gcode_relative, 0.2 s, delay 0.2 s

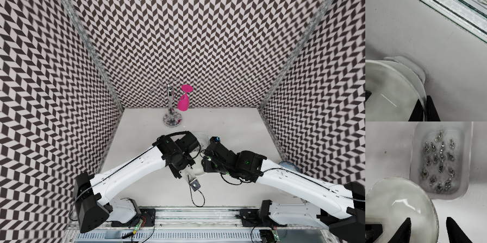R 202 -45 184, 42 31 -85, 12 -95 -29, 46. L 165 48 176, 0 -29 -96, -52 81 -25, 6. Camera -43 66 797, 63 1 -78, 0 -100 -1

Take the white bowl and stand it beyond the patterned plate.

T1 G91 G1 X0.1 Y0.1 Z1.0 A0.0 B0.0 C0.0 S45.6
T2 G91 G1 X0.0 Y0.0 Z0.0 A0.0 B0.0 C0.0 S0.0
